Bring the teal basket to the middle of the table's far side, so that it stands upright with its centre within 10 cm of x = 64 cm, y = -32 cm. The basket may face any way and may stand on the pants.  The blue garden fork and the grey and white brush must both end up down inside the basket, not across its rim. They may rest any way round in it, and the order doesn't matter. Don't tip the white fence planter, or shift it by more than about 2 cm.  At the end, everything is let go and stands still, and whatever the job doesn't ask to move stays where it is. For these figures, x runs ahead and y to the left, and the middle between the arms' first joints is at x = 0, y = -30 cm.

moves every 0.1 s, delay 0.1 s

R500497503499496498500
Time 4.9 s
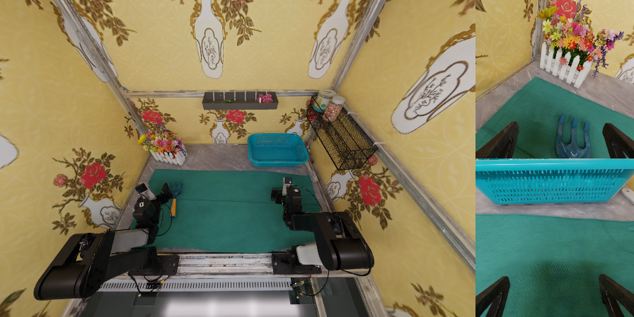C551 R559689352504549587600500495092 L392670348472518594593480531093

R501494507498492496500
R501488513497485492495
R500479520497479489495
R498476522496474488494
R495480519494472487500
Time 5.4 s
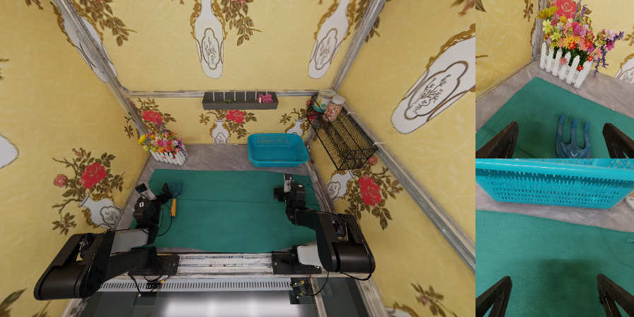C551 R562685358497553585599492508087 L392670348472518594593480531093

R494486514492471487495
R492489512491470487500
R493491511491470487495
R493494511490470487500
R493494509490471487495
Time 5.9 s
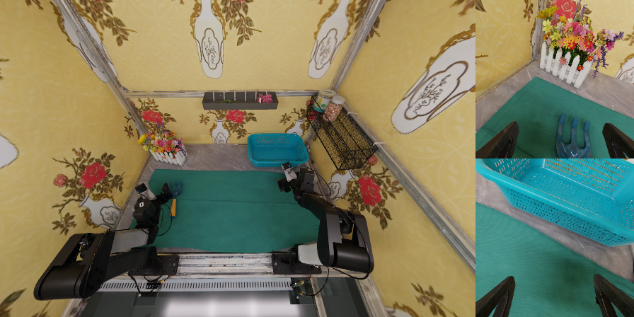C551 R563677367482560578589478539080 L392670348472518594593480531093

R493494509490471487500
R494493509490471488495
R495494509490471488500
R495494508490471488495
R495495506489472488500
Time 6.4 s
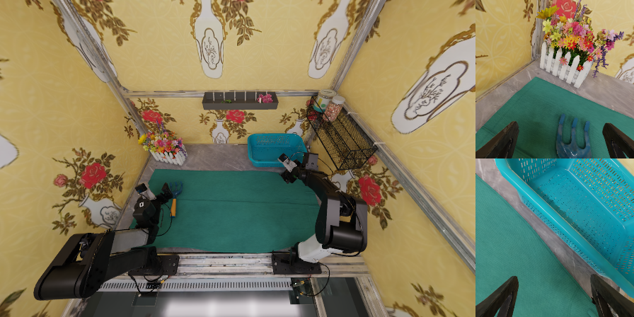C551 R563671376471571565568468566073 L392670348472518594593480531093

R495495505489472489495
R495495505489472489500
R494497505488472489500
R494498504488472490500
R494502496489479493500
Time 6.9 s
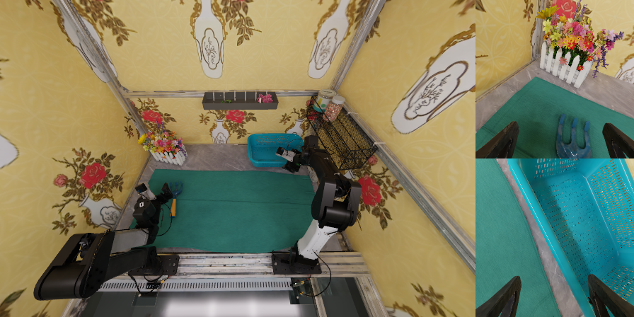C551 R565666385466580549539464585069 L392670348472518594593480531093

R492506494489481493500
R491507493489482493500
R492505500490483493500
R493505497492487495500
R493508493492488496500
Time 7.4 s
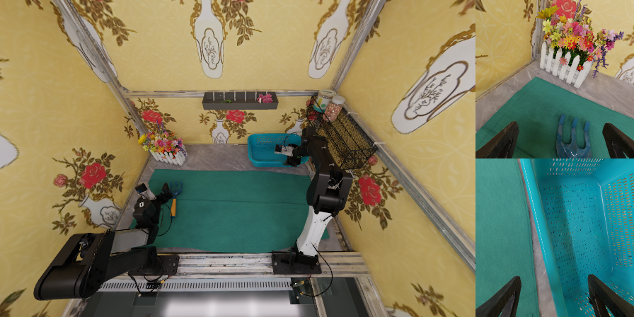C551 R564665389466586538519467592069 L392670348472518594593480531093

R493510492492489496500
R493511496492488495500
R492512497492488495500
R492512497492488495500
R493510494493491497500
